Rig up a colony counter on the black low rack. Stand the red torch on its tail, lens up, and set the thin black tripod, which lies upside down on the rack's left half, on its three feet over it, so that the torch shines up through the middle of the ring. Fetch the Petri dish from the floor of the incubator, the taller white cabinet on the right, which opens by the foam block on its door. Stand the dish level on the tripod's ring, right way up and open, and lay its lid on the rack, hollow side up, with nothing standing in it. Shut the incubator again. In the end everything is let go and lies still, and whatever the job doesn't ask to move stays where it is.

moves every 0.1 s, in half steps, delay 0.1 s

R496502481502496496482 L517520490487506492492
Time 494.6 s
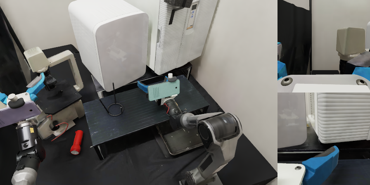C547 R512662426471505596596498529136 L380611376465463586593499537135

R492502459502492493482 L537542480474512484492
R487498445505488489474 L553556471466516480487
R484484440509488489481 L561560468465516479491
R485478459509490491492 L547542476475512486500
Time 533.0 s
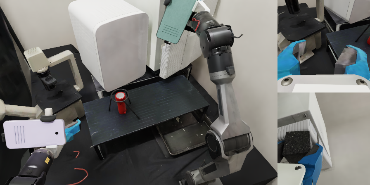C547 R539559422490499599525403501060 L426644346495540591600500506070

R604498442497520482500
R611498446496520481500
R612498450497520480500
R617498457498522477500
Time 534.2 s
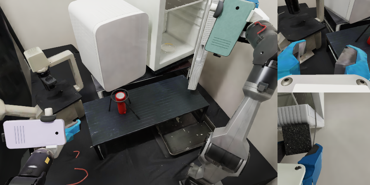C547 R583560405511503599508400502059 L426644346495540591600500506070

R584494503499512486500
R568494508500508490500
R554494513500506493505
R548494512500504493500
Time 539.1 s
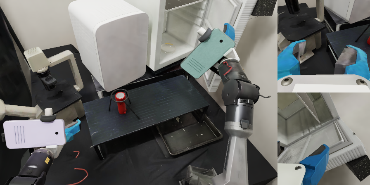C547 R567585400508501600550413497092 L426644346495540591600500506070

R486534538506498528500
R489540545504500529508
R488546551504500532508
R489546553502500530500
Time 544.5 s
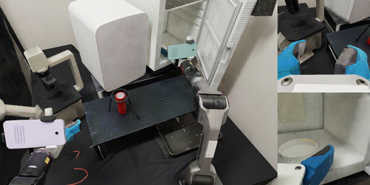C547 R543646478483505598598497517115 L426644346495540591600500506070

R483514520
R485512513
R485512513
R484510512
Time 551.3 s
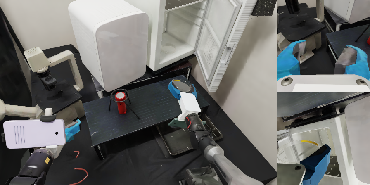C547 R545648404488512599403476491098 L426644346495540591600500506070

R494564509492492461500
R495552506494492465500
R498538507497494472500
R499526506503496483500
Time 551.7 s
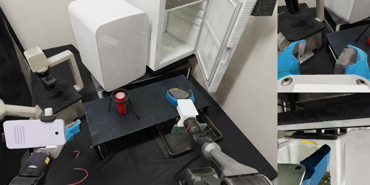C547 R544663404487524596401497487098 L426644346495540591600500506070

R501520504504498492500
R501514504505500496500
R501506504
R502504506
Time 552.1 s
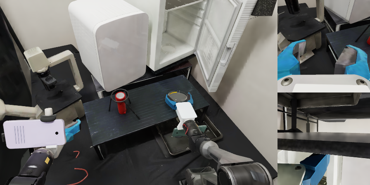C547 R544668404487525596401503486098 L426644346495540591600500506070

R502504506
R502506506
R502504503
R502508503
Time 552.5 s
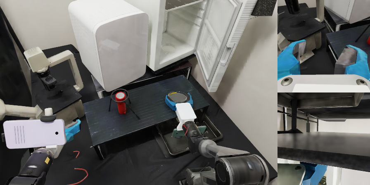C547 R544670404487524596401503486098 L426644346495540591600500506070

R501510502
R501510502
R503510500
R503510500
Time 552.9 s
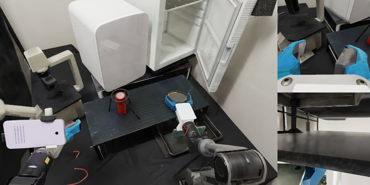C547 R544670404487522597401503486098 L426644346495540591600500506070

R503510500
R502510499
R502510499
R502508499
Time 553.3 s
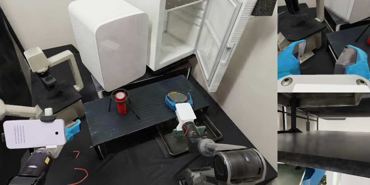C547 R544670405487522597401503486098 L426644346495540591600500506070

R502508499
R500508500
R500508500
R500508500
R499508498
R499506498
R502506499
R502506499
R502506499
R500506500
R502506499
R499504498
R499504498
R500506500
R502506499
hold
R499502498499500498526
R499504498499500498526
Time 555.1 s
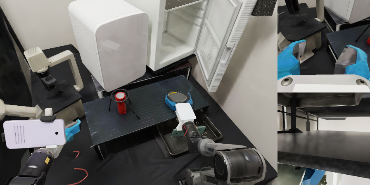C547 R544670405487522597401503486104 L426644346495540591600500506070

R499504498499498498515
R494502499
R492502499
R492502499
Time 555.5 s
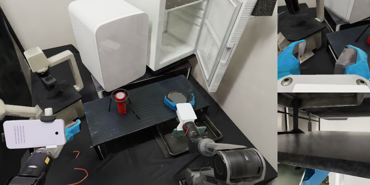C547 R545670405488522597401502488123 L426644346495540591600500506070

R492502499
R494460499500498500500
R497420500501500502500
R501394502509502516500
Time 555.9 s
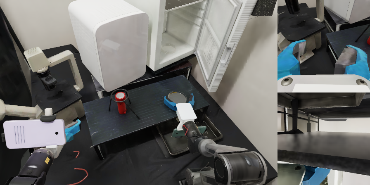C547 R545670405488523596401502487124 L426644346495540591600500506070

R505372506520506530500
R508350511532508544500
R511340512538510549500
R511338512539510550500
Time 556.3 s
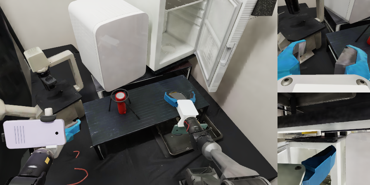C547 R544662404487526596401492488124 L426644346495540591600500506070

R513336508541510552500
R515334507540510555500
R517332503541510557500
R516356501536510543500
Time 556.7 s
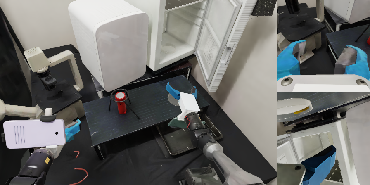C547 R545650405488515598404472492124 L426644346495540591600500506070

R516382498525508576500
R518402497516508610500
R515412497509506642500
R512420496505504652500
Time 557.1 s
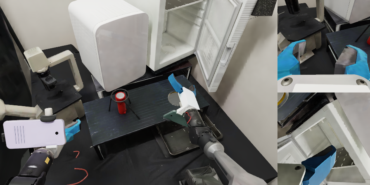C547 R545643406489509599421438496124 L426644346495540591600500506070

R514424495504504655500
R512424496504502655500
R512420496505504652500
R509418499506504644500
